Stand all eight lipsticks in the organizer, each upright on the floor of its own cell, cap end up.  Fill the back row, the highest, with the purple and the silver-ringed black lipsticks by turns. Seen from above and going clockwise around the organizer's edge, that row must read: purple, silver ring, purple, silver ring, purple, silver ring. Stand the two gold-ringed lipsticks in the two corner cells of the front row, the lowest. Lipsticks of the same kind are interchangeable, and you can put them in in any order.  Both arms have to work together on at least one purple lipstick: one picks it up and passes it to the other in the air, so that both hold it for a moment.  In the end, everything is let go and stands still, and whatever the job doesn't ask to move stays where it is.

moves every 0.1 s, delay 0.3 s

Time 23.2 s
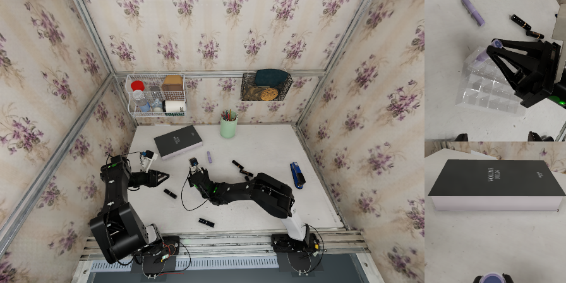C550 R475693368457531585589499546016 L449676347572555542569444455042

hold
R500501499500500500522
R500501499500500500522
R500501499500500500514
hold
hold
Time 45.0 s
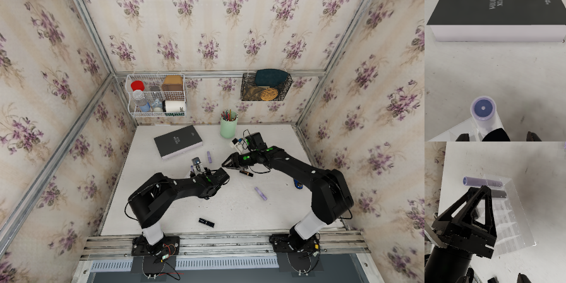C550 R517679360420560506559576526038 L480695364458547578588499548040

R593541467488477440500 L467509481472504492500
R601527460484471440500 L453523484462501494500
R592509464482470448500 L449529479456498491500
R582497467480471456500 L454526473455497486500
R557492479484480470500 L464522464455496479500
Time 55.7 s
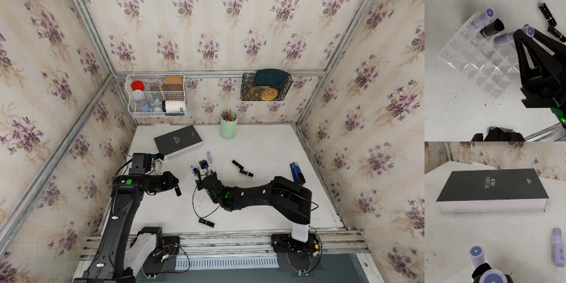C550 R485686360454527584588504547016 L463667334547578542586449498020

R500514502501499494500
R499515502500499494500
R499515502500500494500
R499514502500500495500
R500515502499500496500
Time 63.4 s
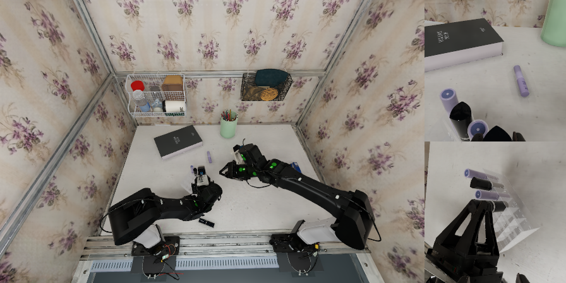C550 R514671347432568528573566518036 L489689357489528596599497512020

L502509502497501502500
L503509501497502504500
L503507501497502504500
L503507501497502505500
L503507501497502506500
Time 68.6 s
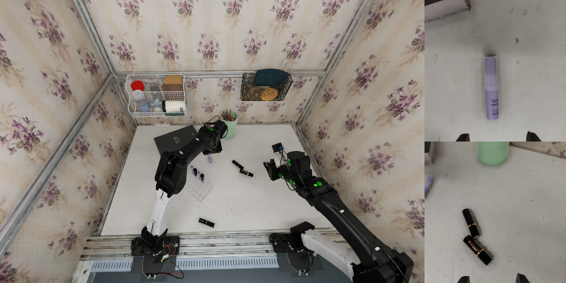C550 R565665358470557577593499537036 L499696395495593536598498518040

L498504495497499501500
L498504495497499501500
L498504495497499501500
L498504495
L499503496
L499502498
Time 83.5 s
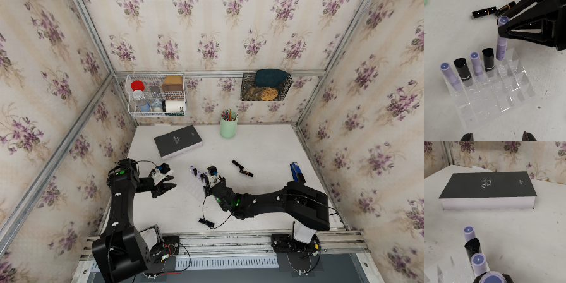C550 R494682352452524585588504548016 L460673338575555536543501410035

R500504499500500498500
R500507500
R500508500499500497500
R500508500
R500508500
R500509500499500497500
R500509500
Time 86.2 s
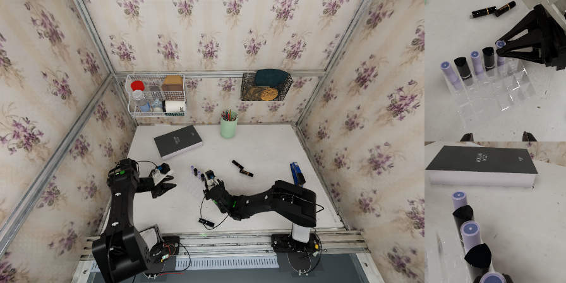C550 R494694353456531584588497547016 L460674338575555536543500410035

hold
hold
hold
hold
R500499500500499500522
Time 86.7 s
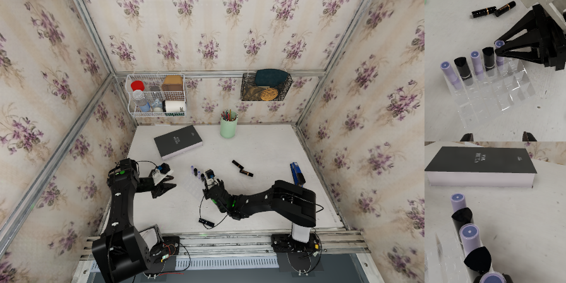C550 R494694353456531584589498546016 L460674338575555536543500410035

R500500500500499500522
R500500500500499500514
hold
hold
hold
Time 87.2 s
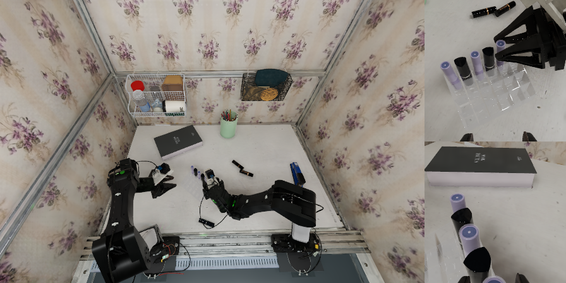C550 R494694353456531584589498546036 L460674338575555536543500410035

R501492496501499502500 L500500502
R502484493501498504500 L500500504
R505476485500495503500 L500499509
R508469478500493502500 L500499513
R502483468494486491500 L500498517501501501500
R494504461488481479500 L501495520
R486525453480475466505 L501493519503501502500
R482533449476472459505 L500492517504500502500
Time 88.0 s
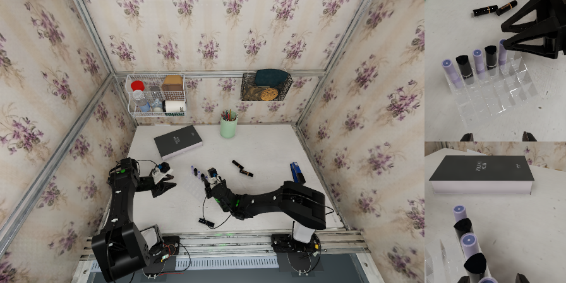C550 R496687351454530583588501548036 L460675339576555535544498410035

R493534442471471455500 L500492512504500502500
R506541435468472452500 L499492509503500501500
R527549427464473446500 L499492507503501501500
R544551421461475443500 L500493506503501501500
R554538421461478445500 L500493505503501501500
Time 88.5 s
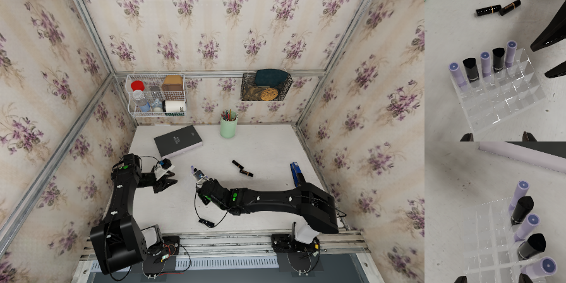C550 R487686338448561560569490571040 L460676343576556534543497410035

R557522423462482449500 L500492505503501501500
R541510438470486461500 L500493504503501501500
R525502452478489472500 L500496502
R516502467486492482500
R511503478491494487500
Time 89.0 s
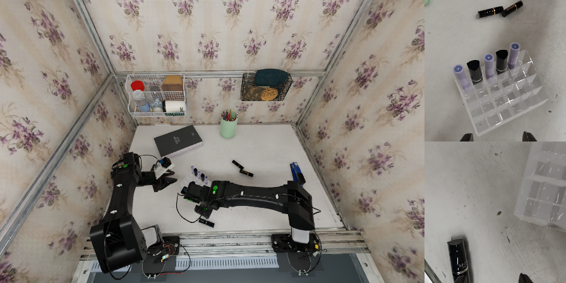C550 R492696316481597516542493590040 L460674345575555535543499410035

R513504484494496490500
R511504487496497492500
R511504488496497493500
R510503489497497494500
R509503489497497495500
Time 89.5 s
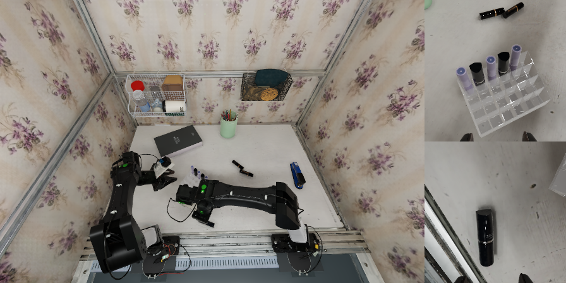C550 R492696309494600503537499593040 L460674345575555536543500410035

R508503490497497495500
R507503491498497495500
R506502494498498496500
R503501498
hold
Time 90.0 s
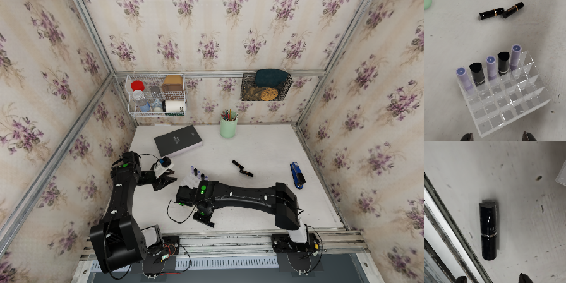C550 R494696307497600501535500594040 L460674345575555536542500409035

hold
hold
hold
hold
R497505501500500499500
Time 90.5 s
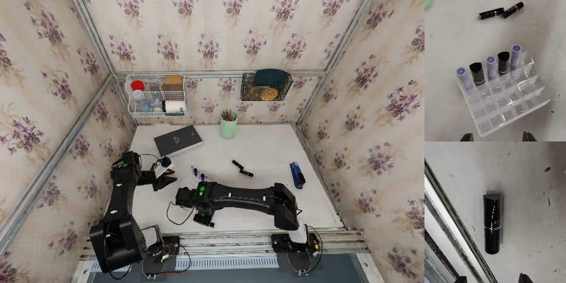C550 R495696306500600500534500594040 L460674345575555535542500409035

R495510501499500497500
R492521503498500493500
R491530503496500489500
R492539503495500487500
R496544502494500486500
R501537501496500488500
R504529501497500492500
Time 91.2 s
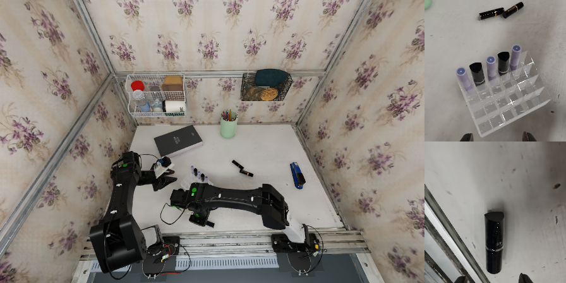C550 R491704307507600498533500594040 L460674345575555535542500409035

R505517502498500496500
R504509502
R503506502
R504506502
R505506502500501498494
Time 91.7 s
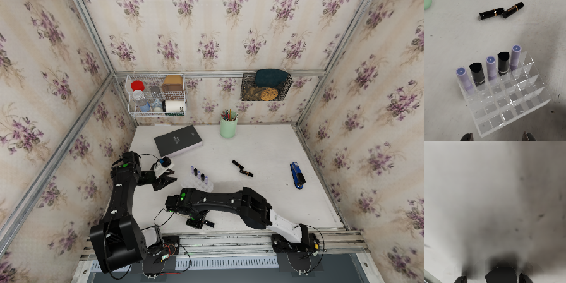C550 R489717306518598494532500595040 L460674345575555535542500409035

R505506502500501498494
R505506503500501498489
R505506502500501498489
R505505502500501498489
R504504502500501499489
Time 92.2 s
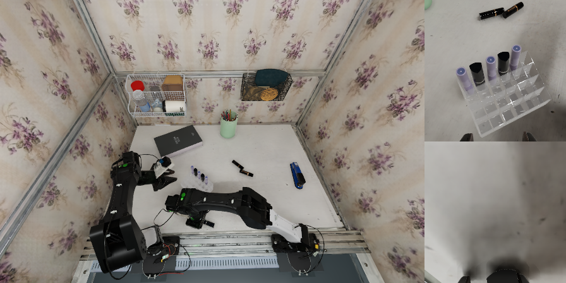C550 R489717306518598493532501595034 L460674345575555535542500409035

R502502502500501499489
R502502500500501499489
R502502500500500499494
R502502500500501499494
R501496500500500501494
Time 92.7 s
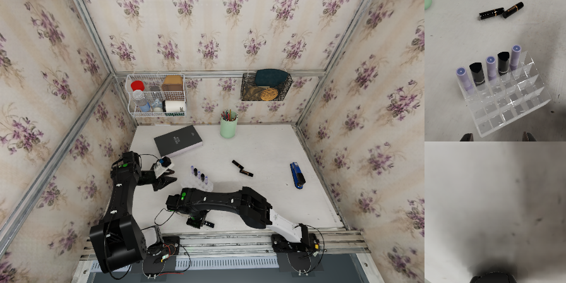C550 R490718307519598493533500595020 L460674345575555535542500409035

R500490501501500502504
R496478502502500506500
R493466504503500510500
R482452511508501520500
R471438518512501529500
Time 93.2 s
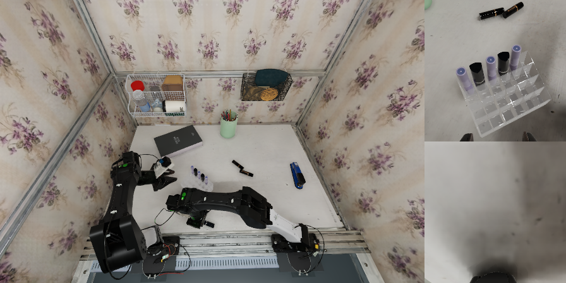C550 R490718307519598493533500595020 L460674345575555535542500409035

R458429530518503538500
R450427540523504544500
R451430550528508548500
R453431556530510550500
R461424558532514552500
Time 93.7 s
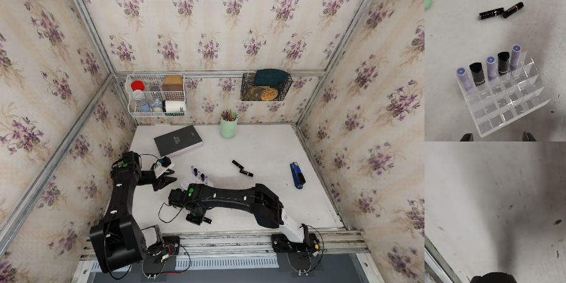C550 R485706311497600502533500594020 L460674345575555535542500409035

R465413560533516555500
R478404556533519557500
R488396553532521558500
R502393548531523558500
R512391543529524559500
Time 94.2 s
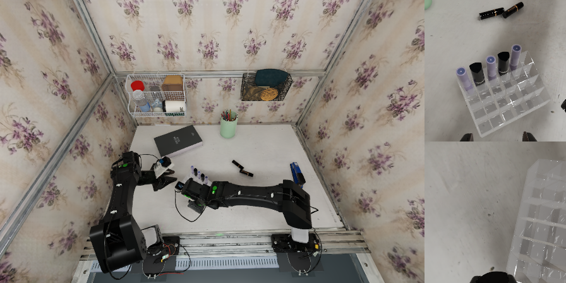C550 R479694328456583534546489588020 L460674345575555535542500409035

R526395536527524558500
R537398530525525558500
R545412522521523553500
R550424516518522548500
R545445510513518538500
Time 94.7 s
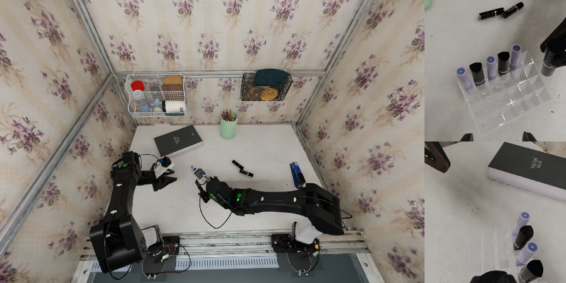C550 R487677341437540566570492571020 L460674345575555535542500409035

R538462507510515530500
R524478505506511520500
R513490504503508513500
R499499505501506508500
R491509505500505504500
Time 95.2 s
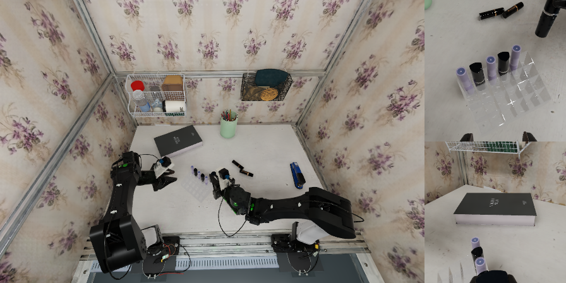C550 R504671346445510583584506554020 L460674345575555535542500409035

R487509504499503503500
R484503504500503504500
R484489503501502508500
R485484502502502509500
R489483500502501508500
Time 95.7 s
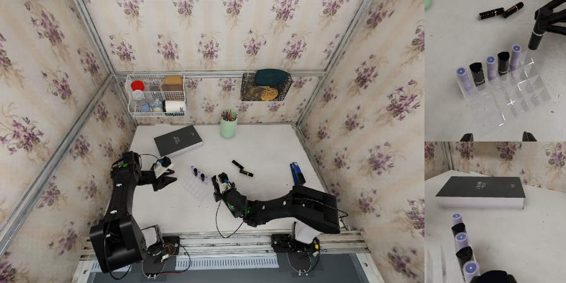C550 R504684347451517585587500550020 L460674345575555535542500409035

R491482499502501508500
R492483499502500508500
R492483498502500508500
R492483498502500507500
R492483498501500507500
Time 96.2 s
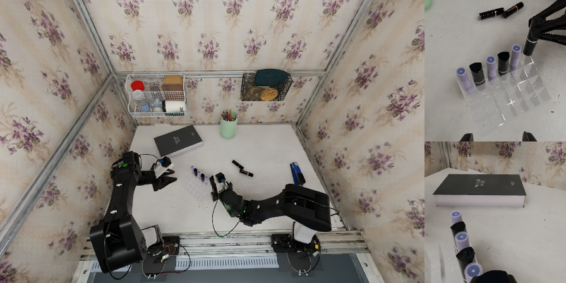C550 R502685349452517586587500549020 L460674345575555535542500409035

R493483499501500507500
R495485500501501506500
R498489501501501504500
R500492500501501503500
R500493500
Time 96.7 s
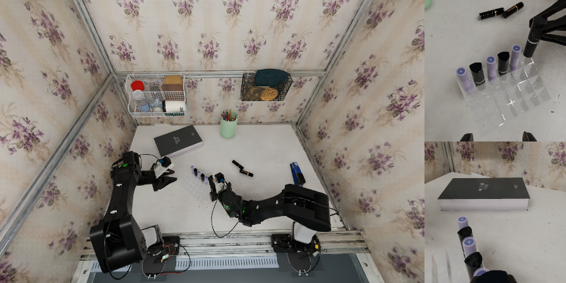C550 R500683348451515586587503549020 L460674345575555535542500409035

R500494500
R500494500
R500495500
R500495500
R500496500
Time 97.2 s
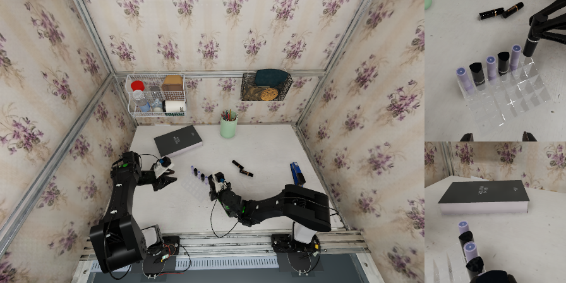C550 R500682348452514586587504548020 L460674345575555535542500409035

R500497500
R500498500
hold
hold
hold
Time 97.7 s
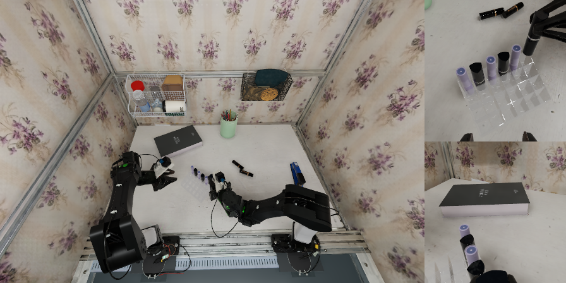C550 R500681348451513586587505548020 L460674345575555535542500409035

R500503500499500501500
R499506500497500503500
R499507500497500503500
R499510500497500501500
R499513501497500500500
R499514501
R499517501498500497500
R499520501498500496500
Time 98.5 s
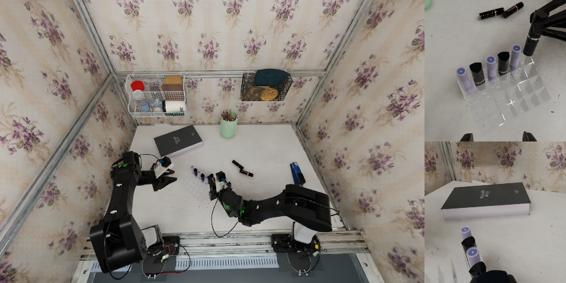C550 R499681348451512587587509548020 L460674345575555535542500409035

R499523501497500495500
R499523501497500494500
R500523501497500494500
R500524501498500493500
R500525501499500491500
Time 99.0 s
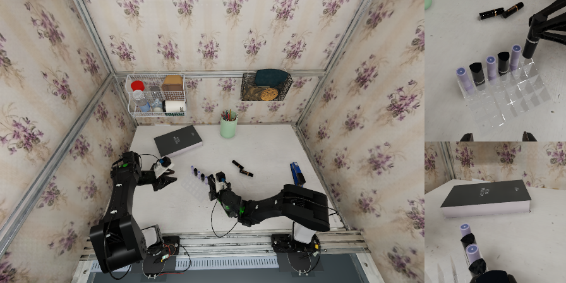C550 R499683348452513586587510547020 L460674345575555535542500409035

R499524502500500489500
R499521503501499489500
R499519503502499488500
R499519503502500488500
R499520503501500489500
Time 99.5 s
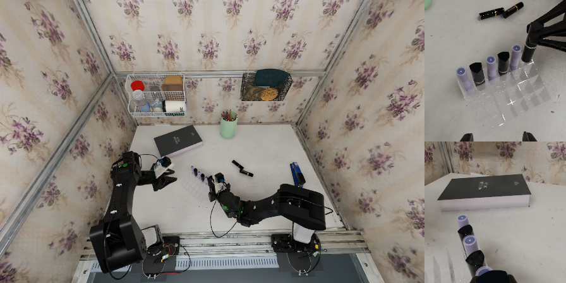C550 R499686349452516586588507547020 L460674345575555535542500409035

R500521503500500490500
R501523503499500491500
R501524502498500493500
R500526501497500494500
R500523501497500495500
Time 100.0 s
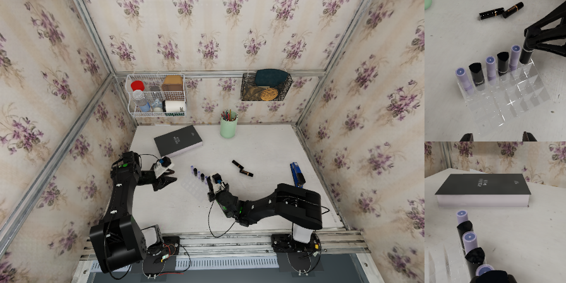C550 R498687349452516586588501548020 L460674345575555535542500409035

R501521502497501496500
R501521502496501498500
R502520502496501498500
R502519502497501497500
R502517501498501497500
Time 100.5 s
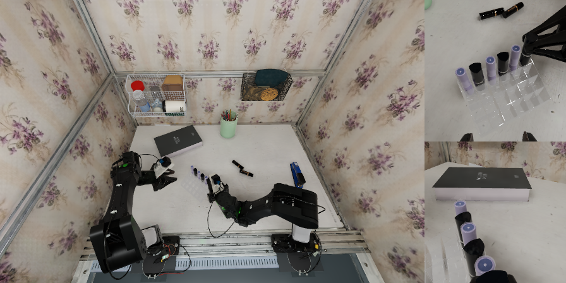C550 R498691349453518586588500548020 L460674345575555535542500409035

R502517501498500496500
R502516502498500496500
R502515502498500496500
R501513500498500497500
R501509500
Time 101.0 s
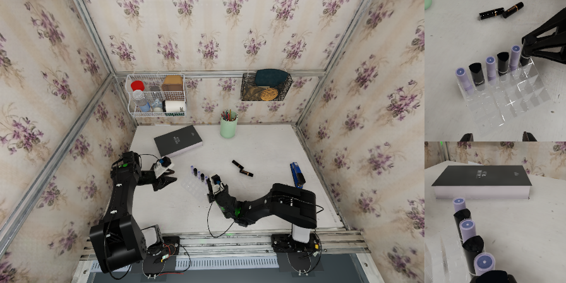C550 R498692349453519586588501547020 L460674345575555535542500409035

R501505500
R501503500
R501503500
R501503500
R501503500
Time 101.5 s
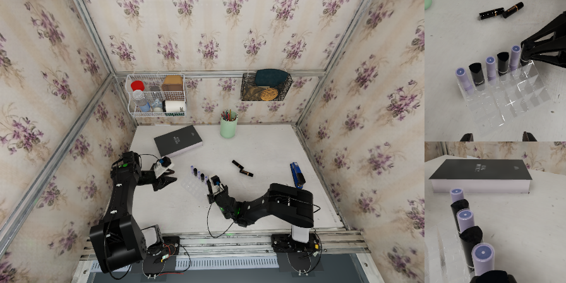C550 R498695349454521586588500547020 L460674345575555535542500409035

R501502500
R501502500
R501502500
R501502500
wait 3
R501501500500500499522
R501501500500500499522
R501501500500500500514
hold
hold
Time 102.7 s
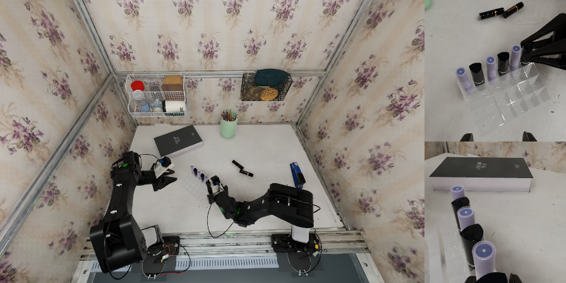C550 R498695349454522586588500548034 L460674345575555535542500409035

hold
R500494500501500501500
R500489499501500503500
R500471497503499507500
R500453495504499512500
R501434492506498517500
R502424490507498520500
R505431488506497516500
R506439487505496512500
